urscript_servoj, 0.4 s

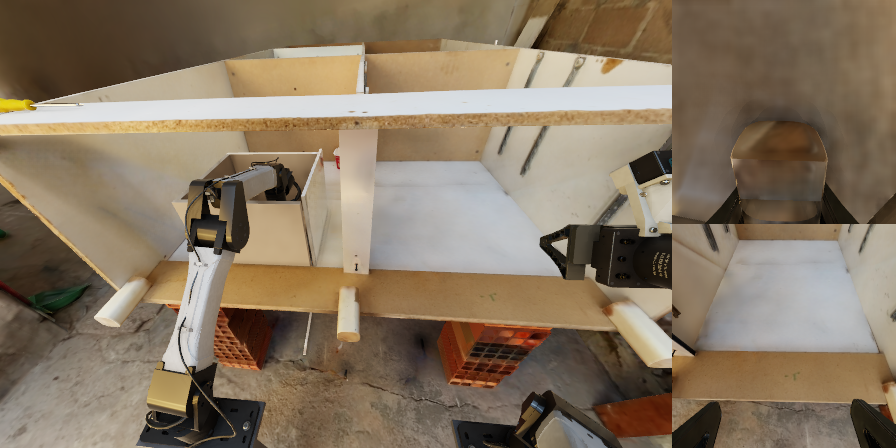R joints -41 39 65 -68 -34 -27, 189 -319 317, 84 2 -54, 2 -100 1, 92. L joints -4 144 128 -72 -1 -23, 493 248 33, 4 2 -100, 32 -95 -1, 44. Camera -84 2 565, 77 9 -63, 9 -100 -4
servoj([-0.7154, 0.6825, 1.1416, -1.1784, -0.5977, -0.4654]) # right
rq_move(0) # right
servoj([-0.0746, 2.5108, 2.2304, -1.2558, -0.0244, -0.4004]) # left
rq_move(133) # left

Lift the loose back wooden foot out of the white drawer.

servoj([-0.0626, 2.4786, 2.3401, -1.3419, 0.0496, -0.4097]) # left
rq_move(255) # left
